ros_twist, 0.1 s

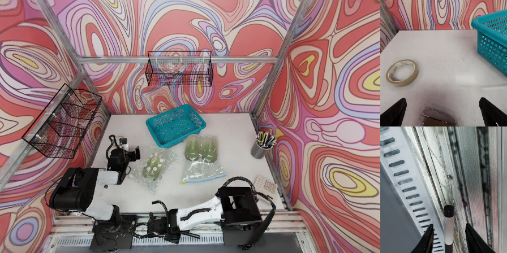R -32 17 26, 2 8 -100, 97 -25 0, 38. L 380 303 87, 91 7 -40, 6 -100 -4, 90. Camera -124 -55 897, 64 -1 -77, -2 -100 0

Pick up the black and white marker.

right_twist: {linear: {x: 0.001, y: -0.001, z: -0.016}, angular: {x: 0.00, y: 0.00, z: 0.00}}
right_gripper: {position: 0.037}
left_twist: {linear: {x: 0.000, y: 0.000, z: 0.000}, angular: {x: 0.00, y: 0.00, z: 0.00}}
left_gripper: {position: 0.090}
